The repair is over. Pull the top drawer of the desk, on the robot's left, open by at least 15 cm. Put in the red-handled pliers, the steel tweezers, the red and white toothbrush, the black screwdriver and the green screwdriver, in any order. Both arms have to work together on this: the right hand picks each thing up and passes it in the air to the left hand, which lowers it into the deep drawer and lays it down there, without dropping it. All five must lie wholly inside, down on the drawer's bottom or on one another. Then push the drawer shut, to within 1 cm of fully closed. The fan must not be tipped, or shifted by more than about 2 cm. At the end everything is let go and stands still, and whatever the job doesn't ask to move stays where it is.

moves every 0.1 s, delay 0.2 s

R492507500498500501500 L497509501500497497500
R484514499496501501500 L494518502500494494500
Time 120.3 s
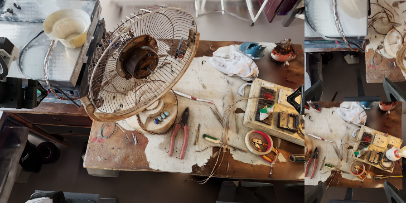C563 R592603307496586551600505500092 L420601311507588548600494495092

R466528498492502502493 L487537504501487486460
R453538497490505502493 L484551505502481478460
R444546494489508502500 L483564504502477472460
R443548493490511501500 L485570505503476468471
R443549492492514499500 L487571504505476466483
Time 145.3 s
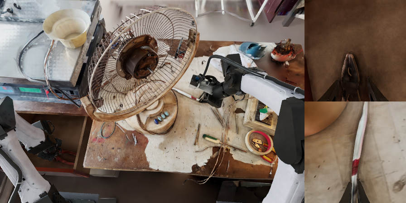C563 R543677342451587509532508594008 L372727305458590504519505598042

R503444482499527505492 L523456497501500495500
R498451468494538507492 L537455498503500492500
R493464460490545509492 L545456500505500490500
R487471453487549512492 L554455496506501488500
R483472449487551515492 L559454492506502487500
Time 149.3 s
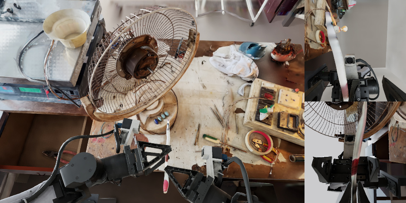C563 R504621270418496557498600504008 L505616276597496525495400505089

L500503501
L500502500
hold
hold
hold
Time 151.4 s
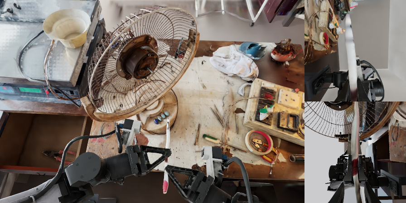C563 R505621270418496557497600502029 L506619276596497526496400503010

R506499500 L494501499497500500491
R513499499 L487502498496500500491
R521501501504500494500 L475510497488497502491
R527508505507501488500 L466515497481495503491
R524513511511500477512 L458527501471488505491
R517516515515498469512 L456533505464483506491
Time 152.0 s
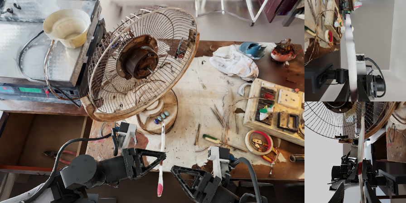C563 R512622271419501559503600503029 L499623274596506527503401513010

R511511517517495464506 L449539516464477508491
R508503517519491462500 L442538527467471510491
R508507518517488459500 L436537534473468514491
R510510519515485457500 L434532535479469515491
R511510520513482458500 L433521537484471514491
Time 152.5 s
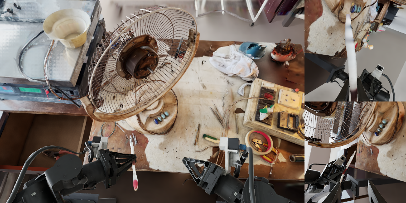C563 R521635278429536560553584513040 L477644281579544544512420558010

R511510521511479458500 L434512537488473514491
R512510522509475459500 L433514534488476514491
R514511523507472460500 L432518531486478514491
R515511524504468463500 L430521528486479512491
R515512525502466464500 L429522526486479510491
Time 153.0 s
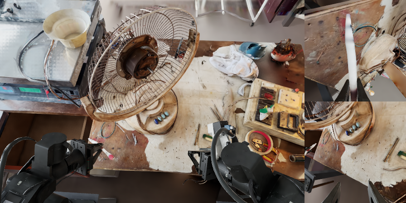C563 R529645286451573548587539530040 L446659295540574554496442582010

R515513525499462467500 L427524525487480508491
R516513526496460470500 L425525527489481506491
R517514528493457473500 L424528526491484507491
R518516528491456476500 L423533523491486507491
R517516527489456480500 L425537522493490510491
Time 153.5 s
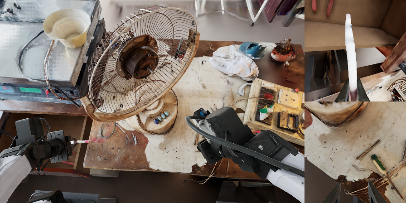C563 R538656294478595521578504562040 L416675304518589542471464589010

R518516526487457483500 L425543519494492512491
R514511523490464488500 L434549514493499516491
R511508520494471493500 L442553510492504520491
R506502514498481496500 L453555506490510523491
R503499511500489498500 L459556502489513526491
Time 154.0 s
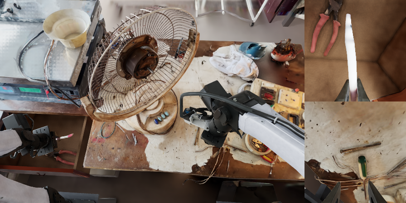C563 R545663300495600495544506590040 L391696312502594535468468589010

R502498508500494499500 L465554499488514527491
R501498507501497499500 L469552497487515527491
R501499506 L476539498488512523491
R501499506 L480528498490509519491
R501500505 L483512500494505513491
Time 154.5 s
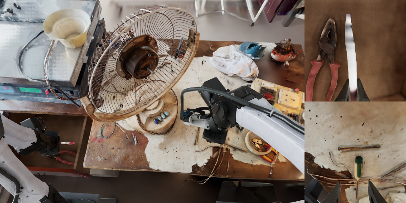C563 R545663301497600494535506593040 L383720312481595526493473596010

R501500504 L485504502497502509491
L488500503499500506491
L490500504499500505491
L491501503499499504491
L491501503499499504491
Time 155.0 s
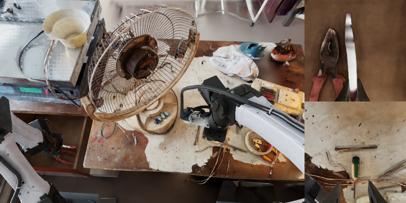C563 R545663303498600495535505594040 L381723312474594523501477597010

L494500501
L496500500
L498500500
hold
hold
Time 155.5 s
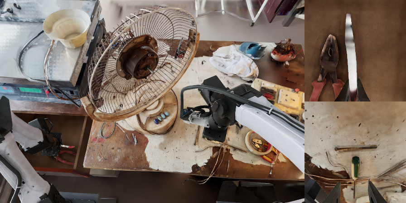C563 R546663303498600495535505594040 L379723312471593522501478597010

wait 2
R504511496497501500500 L500507502
R507522493495502499500 L499513504
R508534491495502499500 L500518502
R508542487496501499500 L501519500
R506540485496500499500 L502513498
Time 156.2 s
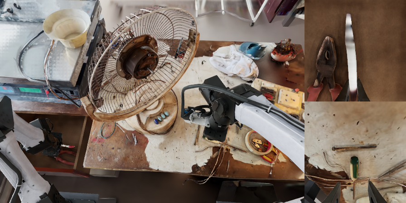C563 R547667304498600494536506593040 L378727313470593522501477597010

R505536485496500499500 L503508496
R502524490498500499500 L502501498
R501514492499499500500 L502498498
R500506495 L502498498
R500504495500500500500 L502498498
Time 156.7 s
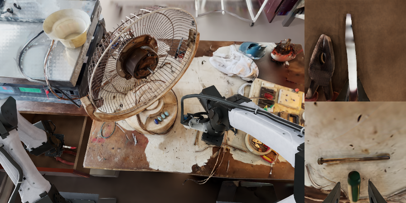C563 R547677303498600494537506593040 L378730313470593522501477597010

R500504494 L502498498
R500504494 L502498498
R500504494 L502498498
R500504494 L502499498
R500504494 L502498498
R501504493 L502499498
R501502495 L502498499
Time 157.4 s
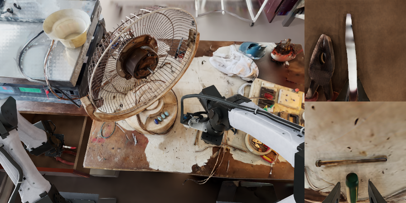C563 R547678303498600495537506593040 L379730313470593522501477597010

R500500497 L501498500
L500498501
L499498502
L499498502
L499498502
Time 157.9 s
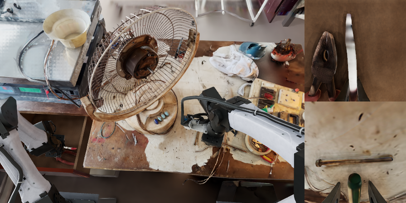C563 R548678302498600494537506593040 L379730312471593521501478598010

L499498502
hold
hold
hold
hold
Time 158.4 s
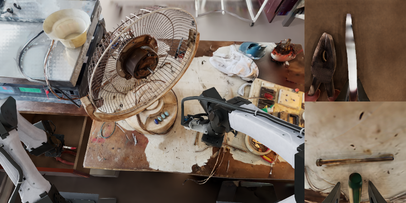C563 R548678302498600494537506593040 L379730312470593522501478597010

R499500500500499501460 L500500501501500499515
R499500500500499501460 L500498501501500499515
R499493499500499501481 L500494502501500499512
R499485499500499501482 L500491502
R497469500501502503482 L500480502
R493454504503504505490 L500470502
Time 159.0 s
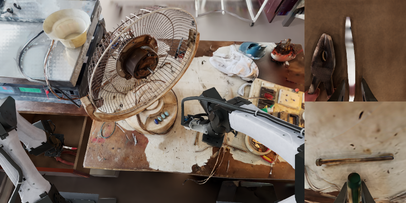C563 R548678301499600493537507593019 L379728313471593522501478597023

R482450510507514514490 L507460500501501499500
R473453512509523522490 L514454499501502498500
R467461505505532529490 L526452495500505496500
R464466501502536534490 L533451495501507495500
R464470496497538539490 L540448493502508494500
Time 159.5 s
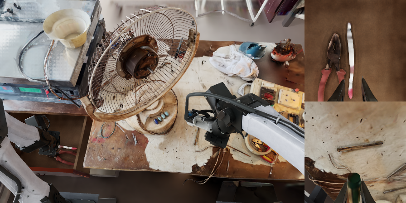C563 R544663300484599500551508586019 L383711310473594520503480598023

R465473490491538541490 L545446492504509494500
R464470489487535544490 L550443491507511493500
R463468488483532546490 L553443491509512492500
R463464486479527548490 L559446489511515491500
R463461484476522549490 L563449488512517489500
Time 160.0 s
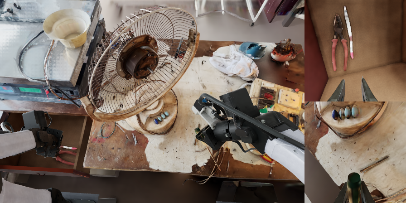C563 R531652299442579518572539558018 L402685304483595526517477596023

R464458481472515549490 L568455485513519487500
R466455479469509550490 L571459484514521485500
R466451475465501548490 L574462480515523482500
R468449469461493546490 L575463477515525479500
R469454468461488539490 L575463474515526476500
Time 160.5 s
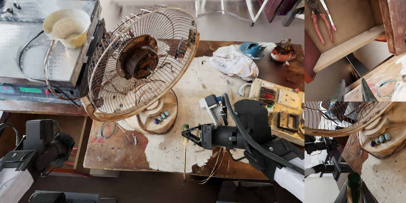C563 R517635297409532524539585535018 L430663295507588548541454579023

R469463467460484530490 L575463471515528474500
R475483477463486517490 L573462467513529472540
R481497488470490507490 L571461465512529470540
R490503496480495502490 L569456466511528468540
R495502500489498500490 L566455464509528467527
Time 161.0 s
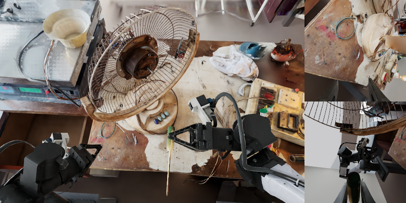C563 R504619288400495506496600509018 L459643282557559557545420538063

R498501501494499500490 L560452470507526467516
R498501501 L556450475506525467500
R498501502 L553453486505523473500
R498501502 L554463494503522480500
R499501502 L555483500500517490500
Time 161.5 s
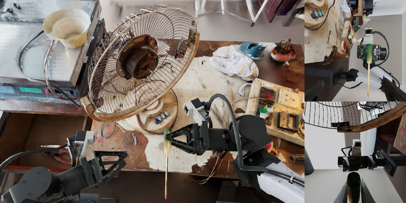C563 R504619288400495505495600499018 L481616272593504538503400504089

L556496501499513496500
R499497500 L548498500499508497500
R499497501 L539489501501504495500
R500497501 L525490502501501496500
R500497501 L516488504501499496500
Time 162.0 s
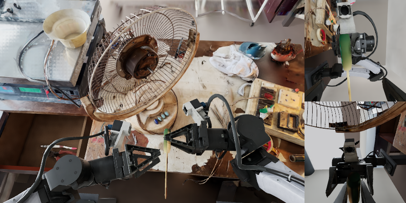C563 R503620288400496505496600498018 L501614273598495521494400503089

R500497501 L509500509499496500500
R500497501 L506511514497494504500
R500497501 L505508513498495503500
R500497501 L504504509499497502500
R500497501 L504500507
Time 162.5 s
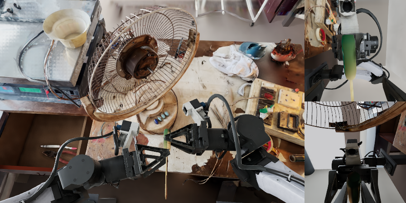C563 R503620288400496504496600498018 L504617274597497524495400505089

R500497501 L504499506
R500497501 L504499506
R500498501 L504499505
L503496504
L502494503
L502495502
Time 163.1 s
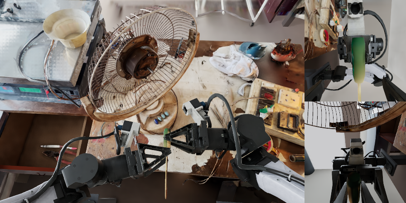C563 R503620288400496504496600498018 L505618275597498524497400505089

L501498501
hold
hold
hold
L501497506500500500474
L502497511500500500474
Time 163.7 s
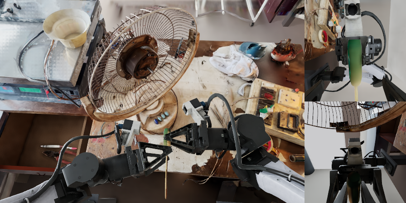C563 R503619288400496504495600498018 L505617275597498525496400505090

L502498509500500500487
L501501502
L501499497500503500460
L500499497500503500460
L500499497500503500460
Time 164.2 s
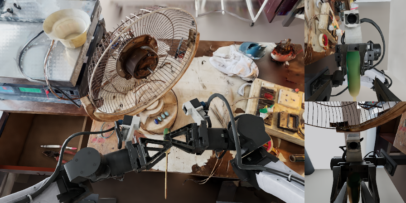C563 R503619288400496504495600498018 L506616279596498528496400505043

L500500497500503500475
L500500497500502500482
L500500497500502500483
L500500497500502500483
R500500500500500500522 L501500497
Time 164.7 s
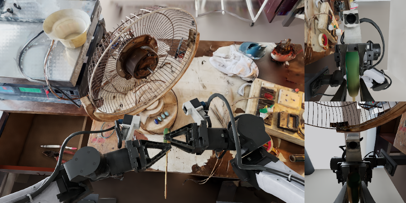C563 R503619288400495504495600499018 L506616279596498527496400505018

R500500500500500500522 L501500497
R500500500500500500517 L501500497
hold
hold
L499500502
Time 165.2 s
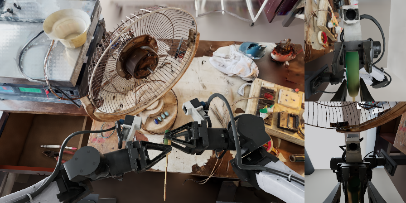C563 R503619288400495504495600499039 L506616278597498524496400505018

R507500500 L493501502
R514501500 L486502501498498500490
R529510508501504494500 L475511498489496501490
R540521514501508489500 L467524493480495503490
R544533528505512480500 L463541493467491506490
R542537538511514472500 L461547496459487507490
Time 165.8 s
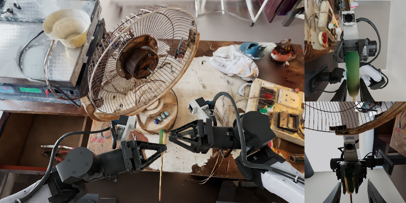C563 R511624291401503510502600492039 L500617277596501527498401513018

R541538545518510464500 L453552508459480508490
R543542552521507457500 L446554520461474510490
R545546552520500452500 L438552531468470512490
R548547549517494448500 L434550535474469514490
R550546545513487448500 L431543535480471514490
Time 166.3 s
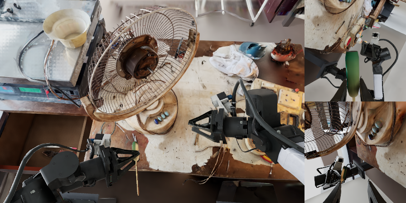C563 R528640306415547522545588487039 L479636282583535543503420560018

R553545541510482448500 L432536534483474514490
R554544537506477449500 L432530533486477513490
R555543534503474450500 L432529532487479513490
R553540531500471453500 L431532528487481512490
R551537527497469456500 L430534525486481511490
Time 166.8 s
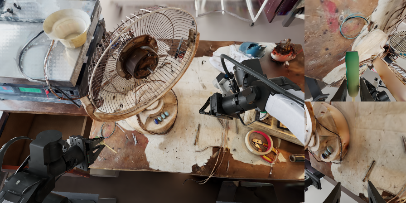C563 R544655322454588512589546508039 L448654299547565559482441579018

R542529519496474465500 L429537523487482508490
R532522512497479473500 L427537524489483507490
R520513503497486483500 L427541522490484506490
R512508499497492489500 L429545519491485506490
R507507496497496493500 L430549517493487507490
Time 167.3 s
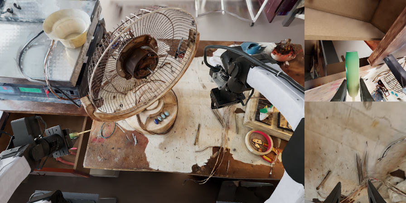C563 R558664331489599501594510534039 L417671310523582553460458581018

R504508495496498495500 L432554514493488508490
R503508494496499496500 L440559509493493513490
R502508493496499497500 L447562506492498517490
R501507494497499498500 L459564501491506524490
R501505495 L466565498489512529490
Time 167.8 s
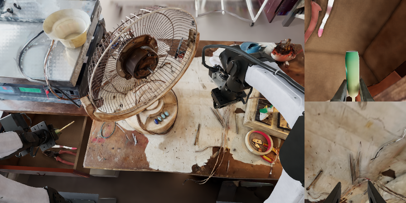C563 R560665331494600500593506537039 L391692319505586551451457576018

R501504496 L477564494486518534490
R501504496 L485563492484522537490
R500503497 L492549490485520532490
R500502497 L493537486486516526490
R500502497 L492520487490509517490
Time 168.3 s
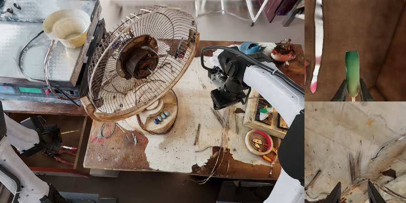C563 R560665331495600499593505537039 L384717323482587546486451586018

R500502497 L494510490492505511490
R500502497 L496505491495502507490
R500501498 L498504492496501505490
L500505492496501504490
L500505492496501503490
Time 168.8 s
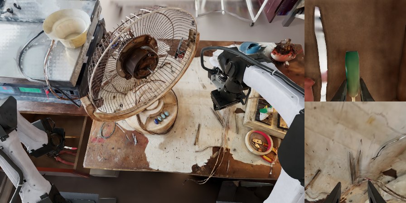C563 R560666330495600498593505537039 L383721322474586543498455589018

L501505492497501502490
L501503494
L501502495
L502502495
L502502496
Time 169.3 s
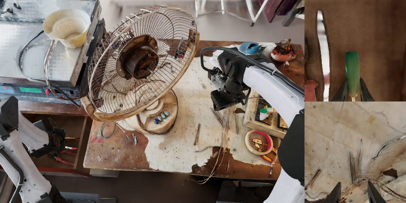C563 R560666330495600498593505537039 L382722321472587541500457590018

L502501497
hold
hold
hold
hold
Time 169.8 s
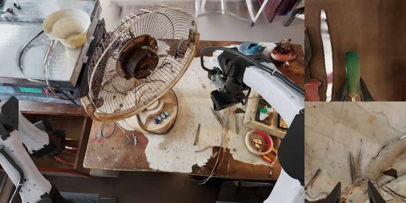C563 R560666330495600498593505537039 L383722320472587540500458591018

R500511496498500499500 L500506502
R500522493496499499500 L499513503
R499531493496498499500 L499519503
R499535497497498500500 L498519505
R500533498 L498512506
R501529499 L498506505
R500516503501499500500 L498500506
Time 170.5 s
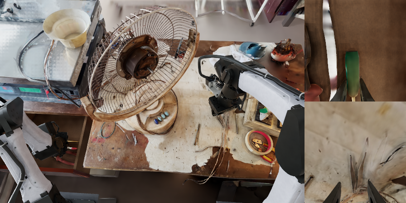C563 R560676327496600494592506539039 L384729318473588539500459591018

R500506506503499500500 L498498506
R500504507503500500500 L498498506
R499503508503500501500 L498498506
R499502507 L498498506
R499503507 L498498506
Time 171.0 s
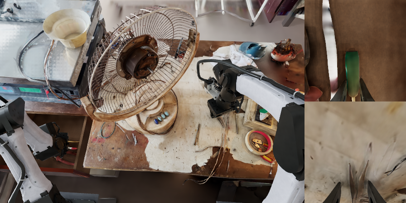C563 R560678327496600495592506539039 L384729318472588539500459591018

R500503507 L498498506
R500503507 L498498505
R500503507 L499499503
R500503507 L500499502
R500502507 L499499502
R500503507
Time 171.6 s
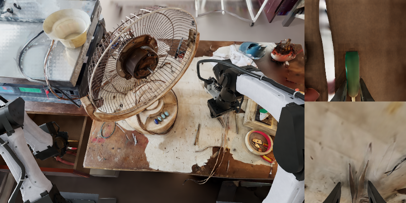C563 R560678327496600495592506539039 L383729319472587540500458591018

R500503507
R500502503
R501502499
R501502499
R501502499
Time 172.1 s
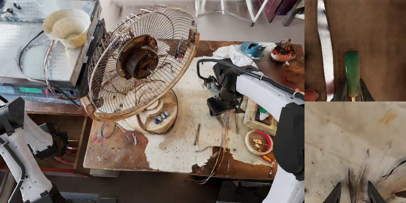C563 R559678330495600498592505539039 L383729320472587540500458591018

R500502499
R500502499
R500502499
R500502499
R500502499
R500502499
R500502499
R500501500500500500461 L500499500500500500515
R500500500500500500461 L500499500500500500515
R495498500499501501478 L500494501500500500512
R492497500500502501478 L500492499
R486491502500505501478 L500479499
R479485503500508501490 L501468499
